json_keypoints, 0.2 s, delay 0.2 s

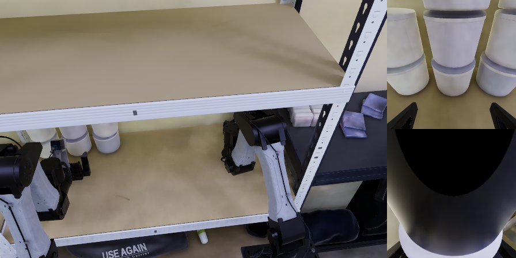R 498 -327 41, 85 -51 -11, -51 -86 1, 87. L 389 298 70, 97 -1 -24, -1 -100 0, 94. Camera -346 -19 880, 71 -9 -70, -13 -99 0
{"right": {"points": [395.7, -266.2, 54.6, 525.5, -280.8, 40.3, 471.0, -373.1, 41.8]}, "left": {"points": [272.4, 299.0, 98.9, 388.4, 241.0, 70.0, 389.4, 355.3, 70.6]}}

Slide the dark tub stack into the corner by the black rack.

{"right": {"points": [391.4, -275.3, 55.8, 517.0, -302.2, 40.2, 462.8, -382.3, 42.1]}, "left": {"points": [272.4, 299.0, 98.9, 388.4, 240.8, 69.9, 389.4, 355.4, 70.4]}}
